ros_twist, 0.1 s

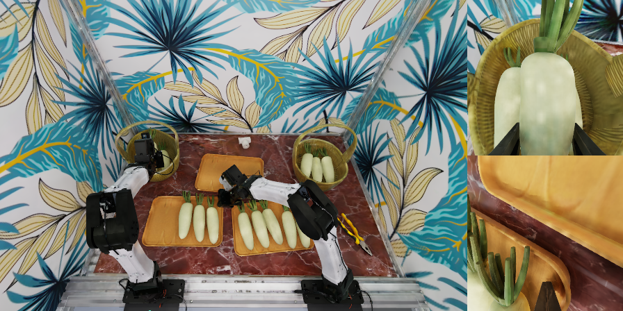R 316 94 19, 4 57 -82, 23 -81 -55, 0. L 486 391 125, 73 24 -64, 25 -96 -8, 49. Camera -100 37 889, 62 0 -79, 0 -100 1

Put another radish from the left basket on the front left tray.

right_twist: {linear: {x: 0.000, y: 0.000, z: 0.000}, angular: {x: 0.00, y: 0.00, z: 0.00}}
right_gripper: {position: 0.000}
left_twist: {linear: {x: -0.165, y: -0.063, z: -0.023}, angular: {x: -0.18, y: 0.53, z: -0.09}}
left_gripper: {position: 0.028}
